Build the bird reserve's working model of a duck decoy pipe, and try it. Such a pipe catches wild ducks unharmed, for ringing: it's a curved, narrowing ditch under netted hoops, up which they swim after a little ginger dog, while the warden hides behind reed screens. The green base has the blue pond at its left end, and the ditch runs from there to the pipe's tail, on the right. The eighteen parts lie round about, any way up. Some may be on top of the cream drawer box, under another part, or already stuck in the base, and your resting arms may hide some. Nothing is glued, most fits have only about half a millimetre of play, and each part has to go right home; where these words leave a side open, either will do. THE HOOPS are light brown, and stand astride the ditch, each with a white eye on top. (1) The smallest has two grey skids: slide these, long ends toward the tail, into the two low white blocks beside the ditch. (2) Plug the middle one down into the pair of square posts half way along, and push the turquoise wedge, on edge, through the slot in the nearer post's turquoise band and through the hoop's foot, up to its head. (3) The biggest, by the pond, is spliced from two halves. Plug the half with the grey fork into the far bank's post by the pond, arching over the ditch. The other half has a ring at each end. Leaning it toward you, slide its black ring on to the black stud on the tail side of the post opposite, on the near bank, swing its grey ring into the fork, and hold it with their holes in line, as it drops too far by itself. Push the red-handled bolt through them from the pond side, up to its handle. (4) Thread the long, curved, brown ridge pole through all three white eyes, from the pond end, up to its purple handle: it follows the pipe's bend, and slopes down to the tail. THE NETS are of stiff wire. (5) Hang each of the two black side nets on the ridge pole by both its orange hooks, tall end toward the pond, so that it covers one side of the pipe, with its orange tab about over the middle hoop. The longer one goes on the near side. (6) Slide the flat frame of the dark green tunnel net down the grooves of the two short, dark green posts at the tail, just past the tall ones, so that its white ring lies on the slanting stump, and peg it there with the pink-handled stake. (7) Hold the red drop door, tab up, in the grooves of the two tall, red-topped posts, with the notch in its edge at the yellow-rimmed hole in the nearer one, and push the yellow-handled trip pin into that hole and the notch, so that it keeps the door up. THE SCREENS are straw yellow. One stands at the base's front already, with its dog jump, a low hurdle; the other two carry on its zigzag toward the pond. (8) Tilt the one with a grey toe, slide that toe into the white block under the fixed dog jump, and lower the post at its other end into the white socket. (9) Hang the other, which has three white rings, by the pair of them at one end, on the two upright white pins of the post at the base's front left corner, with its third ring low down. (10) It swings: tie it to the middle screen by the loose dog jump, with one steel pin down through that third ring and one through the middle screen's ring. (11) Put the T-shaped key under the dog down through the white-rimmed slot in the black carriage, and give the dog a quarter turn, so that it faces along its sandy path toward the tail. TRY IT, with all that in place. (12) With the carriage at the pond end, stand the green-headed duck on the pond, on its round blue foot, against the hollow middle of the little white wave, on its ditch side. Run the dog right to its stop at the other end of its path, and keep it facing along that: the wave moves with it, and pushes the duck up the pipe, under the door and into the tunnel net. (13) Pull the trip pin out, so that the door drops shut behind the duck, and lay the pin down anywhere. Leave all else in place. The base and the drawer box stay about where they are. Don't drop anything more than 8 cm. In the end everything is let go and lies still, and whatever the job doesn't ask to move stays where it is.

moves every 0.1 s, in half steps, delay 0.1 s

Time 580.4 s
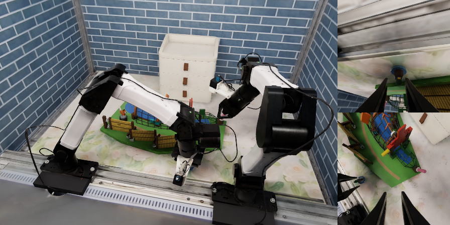C538 R547635419465587534566497575030 L517672391512597521407504536037

L495526511499498506500
L496524509499498506500
L498516506
L500506500
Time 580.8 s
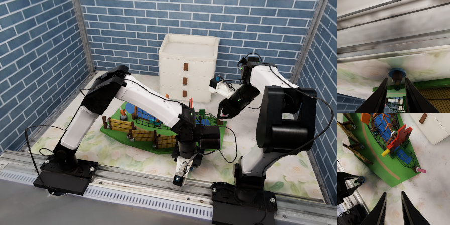C538 R547635419465587534566497575030 L516675392509597521407501535037

hold
L503496499
L503496499
L503496499
L503496499
L503496499
L503496499
L503496499
L503496499
L503496499
L503496499
L503496499
L503496499
L503496499
L503496499
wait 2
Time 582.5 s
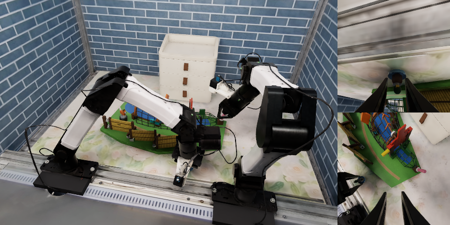C538 R547635419465587534566497575030 L517675393509597521406501535037

L498500499500500500463
L498500499500500500463
L498500499500500500482
L498500499500500500481
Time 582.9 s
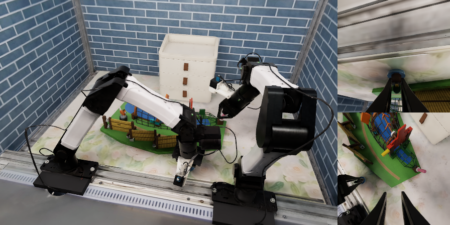C538 R547635419465587534566497575029 L517675393509597521406501535019

L498500499500500500481
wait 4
L490484502500500504490
L482468501501500507490
L479432504499494506490
L480396506499490502490
L483356514497480492490
L477336523496470485490
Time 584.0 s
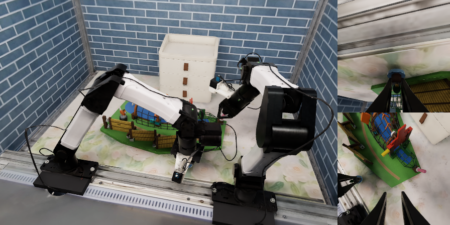C538 R547635419465587534566497575029 L515665393507597522406500533019

L464336532493460482490
L452344536490454483490
L443354536488444482490
L441360535485438478490
